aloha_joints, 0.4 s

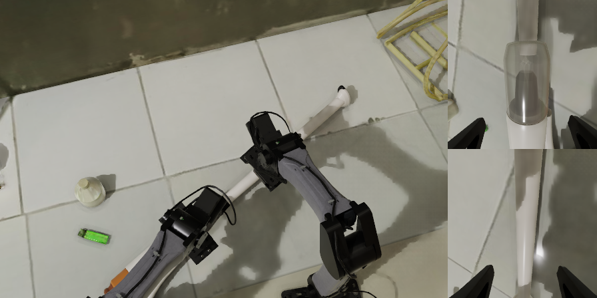R joints 16 93 73 -54 1 73, 336 -122 109, 25 6 -97, -81 -53 -24, 70. L joints -44 72 55 -63 -13 16, 199 91 113, 28 6 -96, -81 -52 -27, 92. Camera -104 52 1204, 43 -7 -90, -16 -99 0
[-0.761, 1.256, 0.964, -1.096, -0.227, 0.273, 1.00, 0.276, 1.631, 1.278, -0.946, 0.023, 1.275, 0.76]

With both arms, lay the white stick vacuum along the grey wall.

[-0.744, 1.302, 0.881, -0.972, -0.226, 0.290, 1.00, 0.263, 1.681, 1.219, -0.838, 0.019, 1.260, 0.76]
